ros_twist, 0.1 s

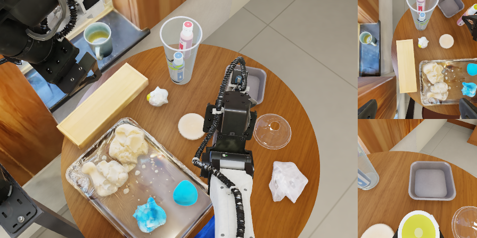R 490 64 100, 68 45 -58, 55 -84 0, 22. L 272 252 322, 48 0 -88, -2 -100 -1, 94. Camera 140 -116 851, 29 29 -91, 70 -72 0

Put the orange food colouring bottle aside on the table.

right_twist: {linear: {x: 0.087, y: -0.044, z: -0.018}, angular: {x: 0.02, y: -0.04, z: -0.11}}
right_gripper: {position: 0.012}
left_twist: {linear: {x: 0.000, y: 0.000, z: 0.000}, angular: {x: 0.00, y: 0.00, z: 0.00}}
left_gripper: {position: 0.094}
